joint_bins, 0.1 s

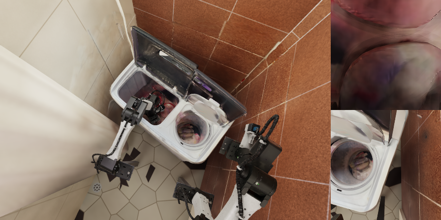R joints -13 76 99 -84 -5 -11, 274 -278 713, 49 -2 -87, -2 -100 2, 94. L joints -6 169 99 -25 9 33, 393 164 121, -10 -14 -99, -62 -77 17, 94. Camera 131 -22 1392, 27 9 -96, 32 -95 0

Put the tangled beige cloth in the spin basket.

128 128 128 128 128 128 255 128 128 128 128 128 128 140
